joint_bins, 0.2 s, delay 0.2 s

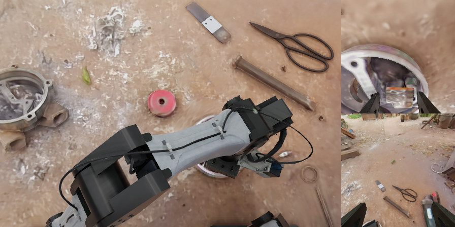R joints -59 59 94 -68 -55 -27, 215 -293 442, 95 0 -31, 0 -100 0, 92. L joints -61 118 88 -61 0 51, 180 -133 36, -1 2 -100, -92 38 2, 51. Camera 0 -3 854, 33 -2 -94, -1 -100 2

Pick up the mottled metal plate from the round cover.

128 128 128 128 128 128 255 128 128 128 128 128 128 127
